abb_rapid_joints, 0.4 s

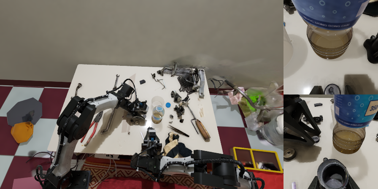R joints 81 132 70 -1 71 61, 224 -7 24, 96 -1 -29, 0 -100 2, 35. L joints -32 135 88 -23 53 65, 332 32 13, -25 -78 -57, -95 30 1, 34. Camera 20 47 823, 49 0 -87, 1 -100 1
T_ROB_R: MoveAbsJ [81.1,132.3,70.2,-1.3,71.2,61.0], vmax, fine, tool0;
T_ROB_R: g_MoveTo 34.7;
T_ROB_L: MoveAbsJ [-32.2,135.2,88.0,-23.1,52.7,65.2], vmax, fine, tool0;
T_ROB_L: g_MoveTo 34.4;

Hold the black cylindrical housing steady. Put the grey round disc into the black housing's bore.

T_ROB_R: g_MoveTo 30.8;
T_ROB_L: MoveAbsJ [-32.4,135.0,88.0,-23.7,52.4,65.1], vmax, fine, tool0;
T_ROB_L: g_MoveTo 24.2;
